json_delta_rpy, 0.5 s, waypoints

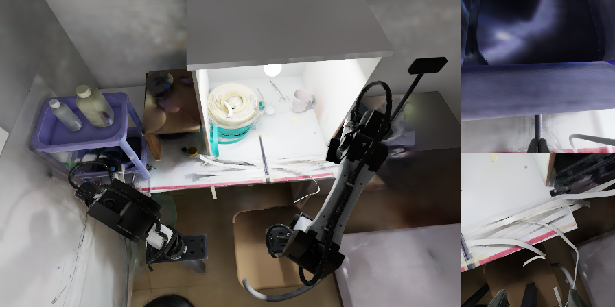R 193 -325 252, 46 -17 -87, -35 -94 0, 48. L 239 389 26, 69 -9 -72, -2 -99 10, 3. Camera -159 17 938, 49 -2 -87, -7 -100 -2

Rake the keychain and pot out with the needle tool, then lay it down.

{"right": {"position": {"x": 0.1, "y": 0.1, "z": 0.1}, "grip": 0.52}, "left": {"position": {"x": 5.0, "y": -3.0, "z": 3.1}, "rotation": {"roll": -5.2, "pitch": -0.8, "yaw": 23.7}, "grip": 0.00}}
